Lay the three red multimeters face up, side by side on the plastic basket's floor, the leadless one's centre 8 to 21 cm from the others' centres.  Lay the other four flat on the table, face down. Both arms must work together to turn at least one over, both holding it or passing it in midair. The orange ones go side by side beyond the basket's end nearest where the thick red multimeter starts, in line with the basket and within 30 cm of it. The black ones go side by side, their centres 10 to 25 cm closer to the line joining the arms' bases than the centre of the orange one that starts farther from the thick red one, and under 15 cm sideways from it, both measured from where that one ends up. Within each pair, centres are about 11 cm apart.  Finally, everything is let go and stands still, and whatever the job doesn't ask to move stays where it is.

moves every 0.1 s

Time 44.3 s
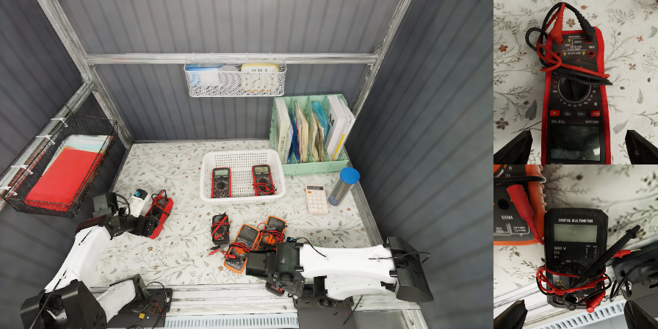C551 R524703291504600508592499460087 L402700343518584550595498469085

L501498504503501500500
L500499502
hold
hold
hold
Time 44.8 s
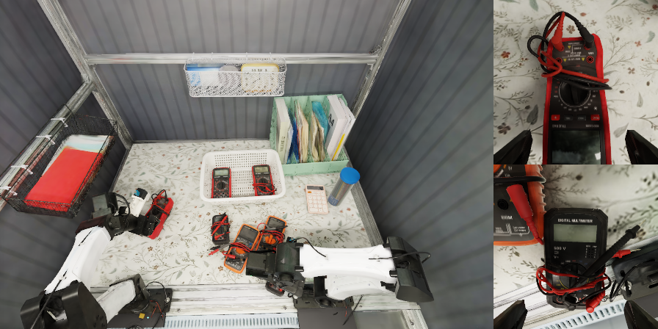C551 R525703291505600508592499460087 L403699344518583552595499468085

hold
L500504505499499500500
L500507510
L501513512
L500517511
L500513507
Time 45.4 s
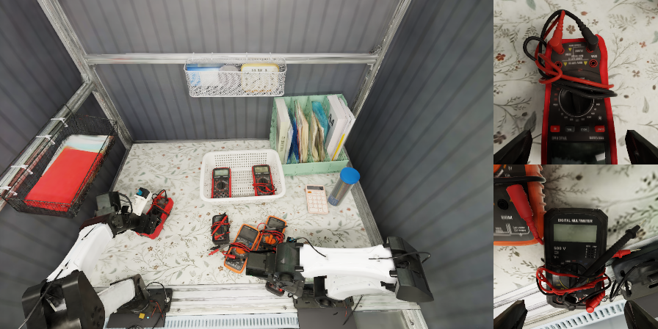C551 R525703291505600508592499460087 L403703346519583552595498468085

L499512506500497500500
L499511507501497501500
L500513506
L499510505
L498508505
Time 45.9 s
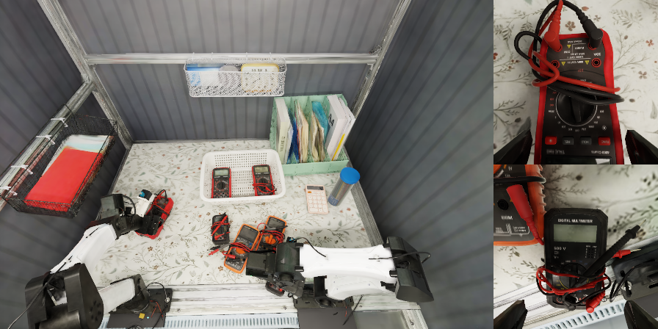C551 R525703291505600508592499460087 L403706348519583553595499468085

L498508505
L499511503
L500513502498498500500
L500510502498498500500
L499507502
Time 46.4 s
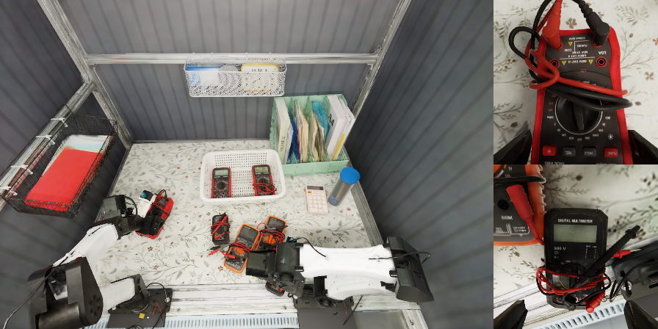C551 R525703291505600508592499460087 L403709348519583553595499468085

L499504502
L499503501
L500504500
L500504500498498501500
L499504500
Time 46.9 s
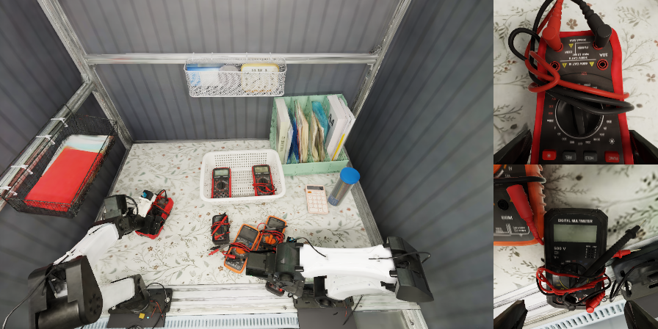C551 R525703291505600508592499460087 L403710349518583553595499469085

L499502500
L499501500
L500501500
L500500500
hold
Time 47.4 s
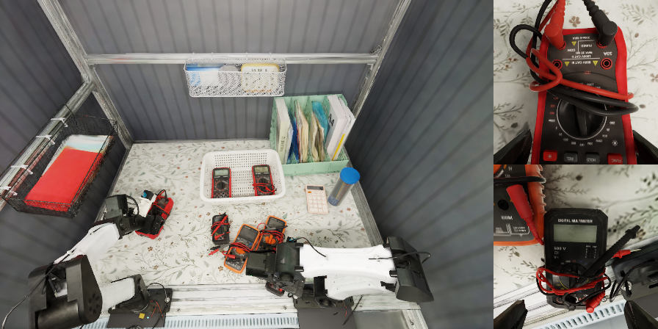C551 R525703291505600508592499460087 L403710349517583553595499470085

hold
L500500500500500499460
L500500500500500499460
L500500500500500500460
L500500500500500500460
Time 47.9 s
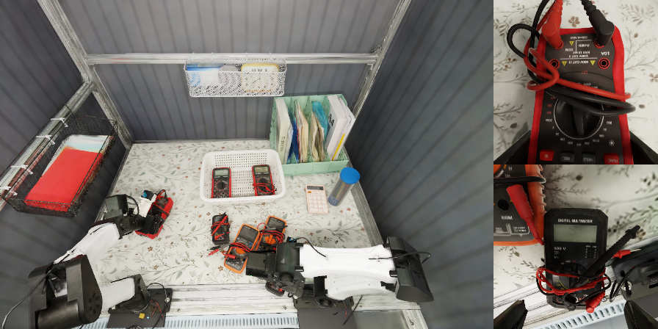C551 R525703291505600508592499460087 L403710349517583553595499470076

L500500500500500500460
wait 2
L500492498
L500485496
L504473499500500499490
L509462504501499498490
L513452515504499497490
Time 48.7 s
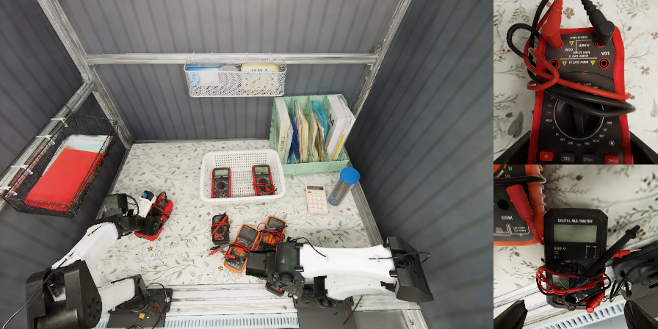C551 R525703291505600508592499460087 L405708346518586547596496471076

L517445524507498497490
L518443530509497496490
L519443530509496496490
L519446530509496496490
L520448530508496495490
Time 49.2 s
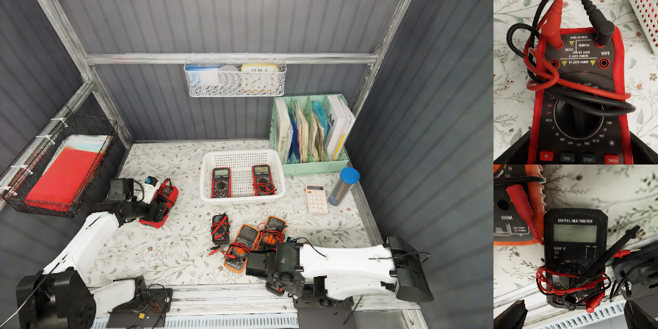C551 R525703291505600508592499460087 L413693353521584550596494471076

L521450530507495495490
L522451531507495495490
L523450531507496495490
L523450532508496495490
L525451532508496495490
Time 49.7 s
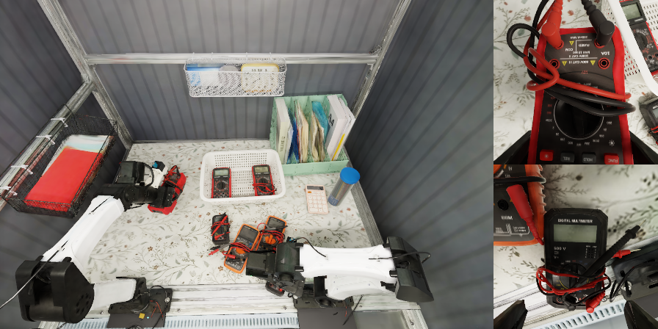C551 R525703291505600508592499460087 L423682362523584550596489474076

L526452532508495495490
L529455532509495495490
L530456533509495496490
L531459533510495496490
L533460534510495496490
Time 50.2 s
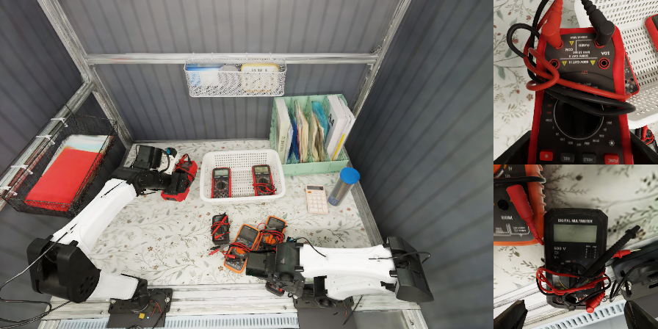C551 R525703291505600508592499460087 L435675370524583550596487476076

L533462534511494496490
L535463534512494496490
L536464534512493496490
L536465535513492496490
L537465535513491497490
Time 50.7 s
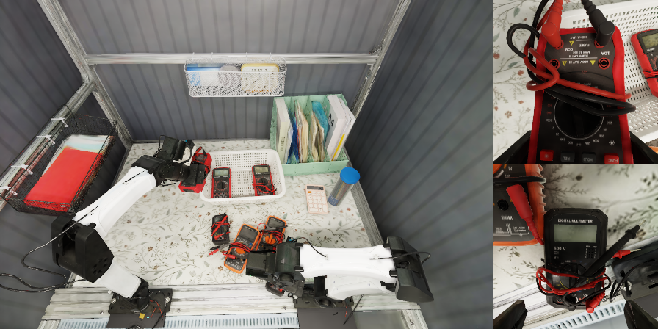C551 R525703291505600508592499460087 L450674378522583551597487479076

L537465535513491497490
L538466534513490497490
L537468532512489497490
L536473529511489499490
L535477527510488499490
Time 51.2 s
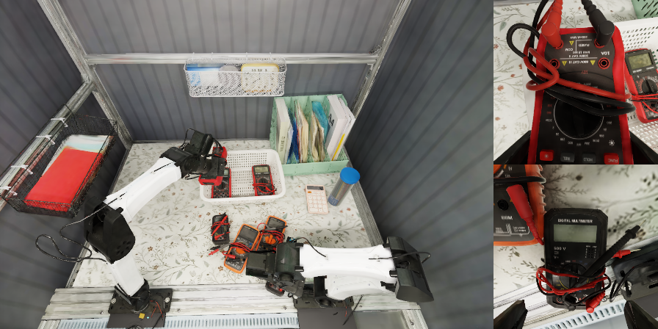C551 R525703291505600508592499460087 L467674386517582555598490485076

L534483524508488500490
L532488522507488501490
L529493518506488501490
L526498515506488502490
L523502512505488502490
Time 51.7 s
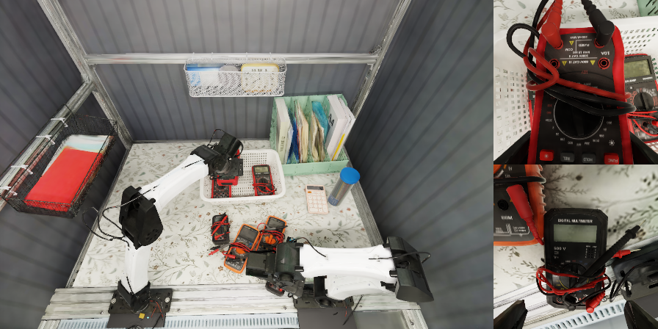C551 R525703291505600508592499460087 L481682389508584553600495493076

L521504511505489503490
L512494511506491501490
L510492511507491501490
L509489511507492501490
L511488513508492501490
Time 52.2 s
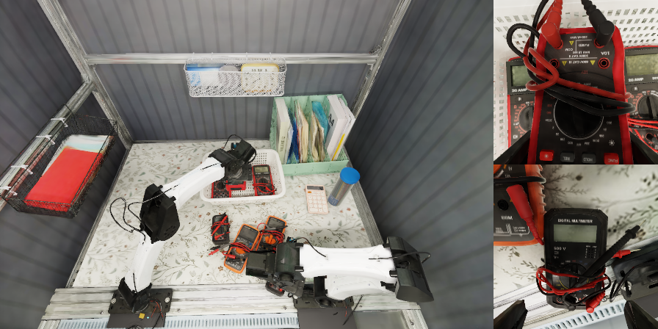C551 R525703291505600508592499460087 L488691390500587550600499500076

L509486511508494500490
L505488509507495501490
L501487509507495500490
L501486512508495500490
L501486512509496500490
